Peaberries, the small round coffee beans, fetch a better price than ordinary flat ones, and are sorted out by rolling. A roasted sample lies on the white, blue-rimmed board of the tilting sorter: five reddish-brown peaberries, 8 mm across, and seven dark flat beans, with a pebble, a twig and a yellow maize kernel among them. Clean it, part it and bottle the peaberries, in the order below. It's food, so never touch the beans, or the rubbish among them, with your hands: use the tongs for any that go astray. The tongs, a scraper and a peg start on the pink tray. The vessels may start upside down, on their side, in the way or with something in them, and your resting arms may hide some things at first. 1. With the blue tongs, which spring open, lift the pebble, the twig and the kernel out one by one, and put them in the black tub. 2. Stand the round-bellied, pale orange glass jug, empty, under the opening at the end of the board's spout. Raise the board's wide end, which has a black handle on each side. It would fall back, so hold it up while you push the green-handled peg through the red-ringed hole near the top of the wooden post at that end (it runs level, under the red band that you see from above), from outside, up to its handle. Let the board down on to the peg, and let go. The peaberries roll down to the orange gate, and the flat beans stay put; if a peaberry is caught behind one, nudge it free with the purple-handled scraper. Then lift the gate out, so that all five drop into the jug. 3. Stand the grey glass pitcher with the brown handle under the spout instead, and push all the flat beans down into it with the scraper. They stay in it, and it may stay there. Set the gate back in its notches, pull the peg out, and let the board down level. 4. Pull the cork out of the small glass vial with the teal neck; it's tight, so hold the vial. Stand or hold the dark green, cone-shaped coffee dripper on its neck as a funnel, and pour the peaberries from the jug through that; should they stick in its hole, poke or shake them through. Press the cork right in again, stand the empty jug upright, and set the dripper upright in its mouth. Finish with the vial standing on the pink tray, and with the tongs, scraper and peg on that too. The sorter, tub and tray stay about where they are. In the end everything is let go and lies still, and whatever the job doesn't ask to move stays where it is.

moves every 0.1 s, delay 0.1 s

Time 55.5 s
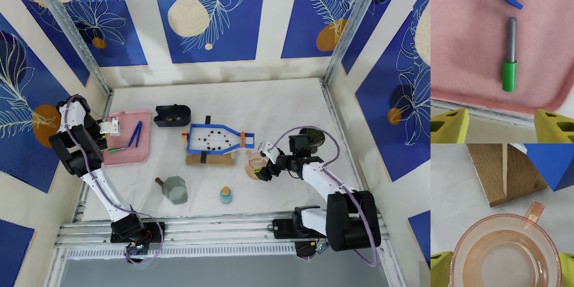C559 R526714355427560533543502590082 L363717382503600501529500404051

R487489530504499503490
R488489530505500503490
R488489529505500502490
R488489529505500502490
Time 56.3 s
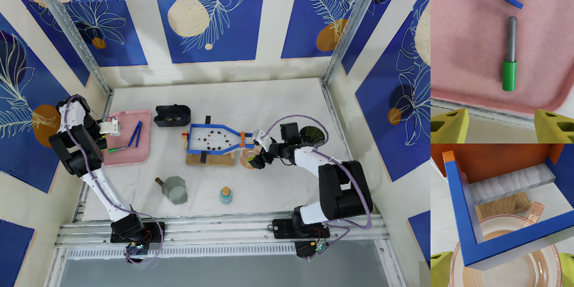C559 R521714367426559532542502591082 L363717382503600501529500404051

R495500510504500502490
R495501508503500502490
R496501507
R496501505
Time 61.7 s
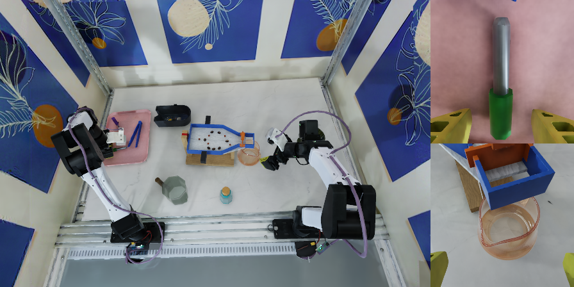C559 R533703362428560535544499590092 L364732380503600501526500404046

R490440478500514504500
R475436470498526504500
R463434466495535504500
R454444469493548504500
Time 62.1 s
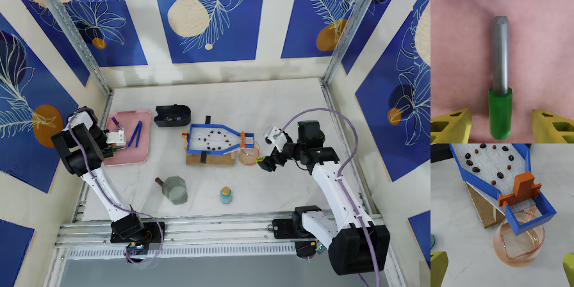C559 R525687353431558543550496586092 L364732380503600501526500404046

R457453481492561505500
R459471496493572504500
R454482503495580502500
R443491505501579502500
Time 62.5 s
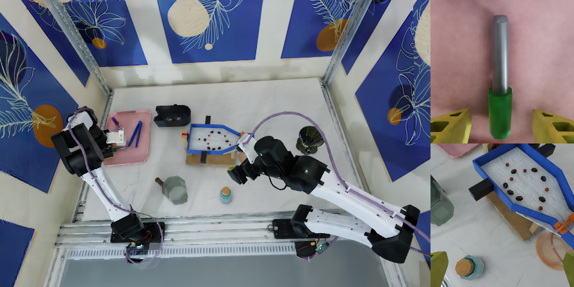C559 R504677339446566553571502570092 L364732380503600501526500404046

R437497506507577504500
R444512512511567506500
R450524517513557507500
R470527519512542506500
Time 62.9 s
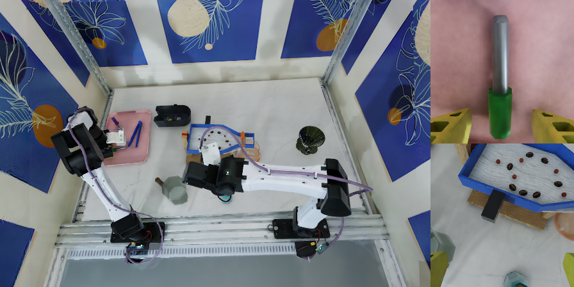C559 R478685337486572568597498523092 L364732380503600501526500403046

R494519520511528504500
R509493516510517505500
R508480515509511505500
R508480513508508503500
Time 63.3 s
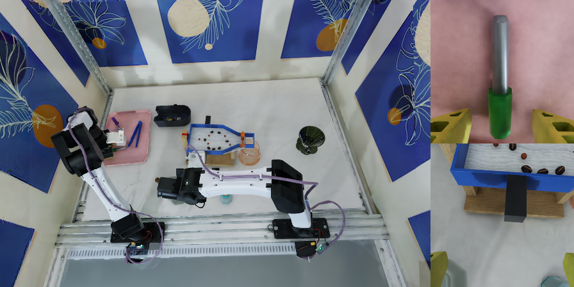C559 R471697339502569572600499498092 L364732380503600501526500403046

R508483512507506501500
R509484512507505500500
R508485512507504499500
R507487510506504499500
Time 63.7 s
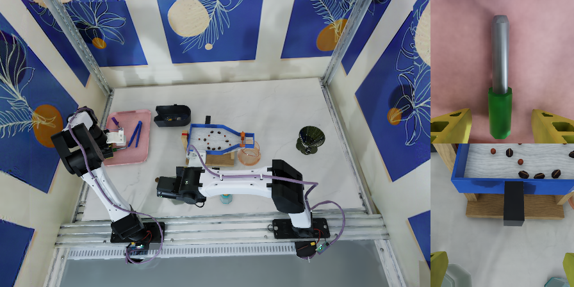C559 R471695340503568574600502495092 L364732380503600501526500403046

R506490507504503499500
R504495504
R502499501
hold
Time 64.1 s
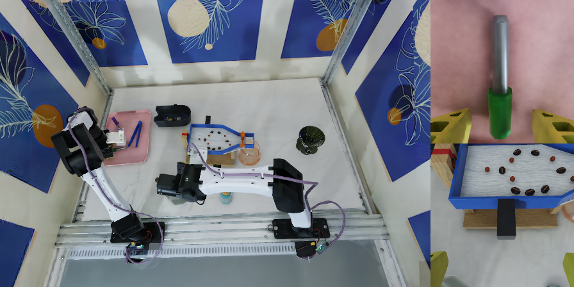C559 R473692342505564577600502492092 L364732380503600501526500403046

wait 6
R499502500
hold
R499502500
hold
hold
hold
hold
hold
R500503503500499501472 L500500500501500500460
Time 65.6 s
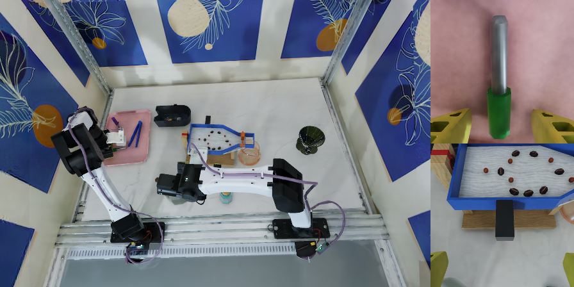C559 R473692342506564577600501492092 L364732380503600501526500403046

R500505506500499500472 L500500500501500500460
R501507508500499500485 L499500501501500500482
R503510509 L499499502501500500491
R503511509 L499499502501500500491
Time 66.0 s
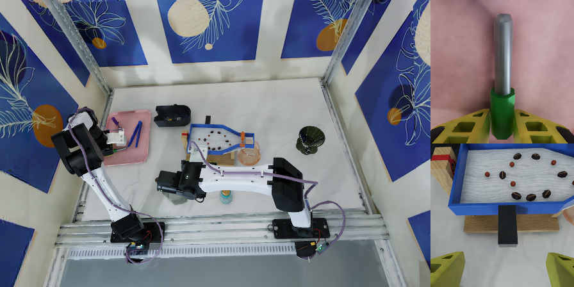C559 R473692345505564577600502491065 L364733379503600500526499403015

R502510509 L499499502501500500491
R501509508 L499489502
R502510508500497499500 L499480502
R502511508499497499500 L510462502502502500490
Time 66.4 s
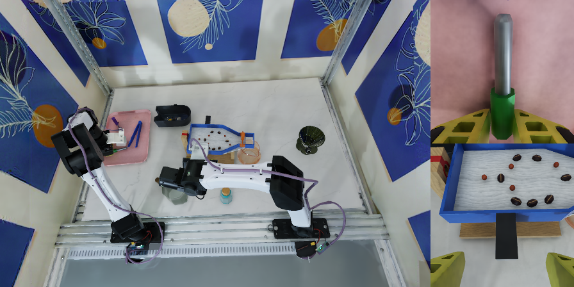C559 R473695348506563577600502491065 L364732379503600500526499403015

R502510508 L521445503505504500490
R500508508 L542437503508507500490
R500509507 L560435503511510500490
R500510506 L574444501511511498490
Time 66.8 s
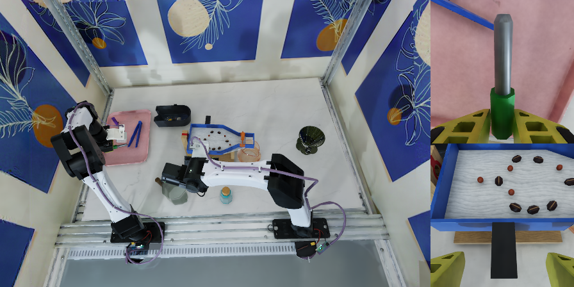C559 R474697352507563577600500491065 L371720379502600503521503402015

R500510505 L580456495509510495490
R500508502 L579466495508509495490
R499506499 L578470495509508495490
R500506497 L580473497510508495490
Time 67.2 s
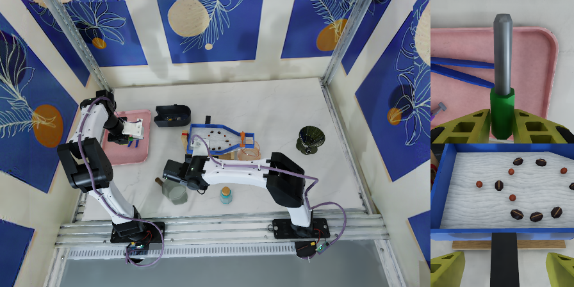C559 R474699354507563578600500491065 L396706379503599513504513401015

R500506496 L580475498511507495490
R501506496 L569481501511505495490
R501506496 L557486504510503495490
R501503497 L540490508509499496490
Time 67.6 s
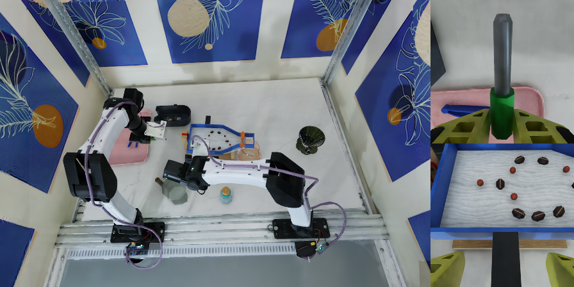C559 R474700354506563577600500492065 L421700375508598517490518402015

R499499498 L529492511508496496490
R499497499 L523492512508495497490
R500496499 L519491512508495497490
R500496499 L513491512508496498490
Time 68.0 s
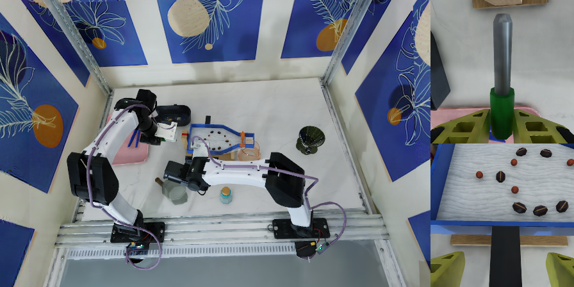C559 R474701353506564576600499493065 L430700374510598518489519402015

R501496499 L507492513507496498490
R500495499 L504492513507496499490
R500495499 L503492513507497499490
R500495500 L503492513507498499490
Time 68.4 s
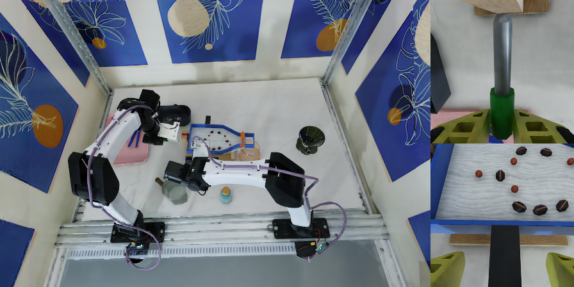C559 R474701353506564576600499493065 L432700374510598518490519402015

R500496500 L503492513507498498490
R500498500 L503492512507498498490
L503493509506499499490
L502494506504499499490
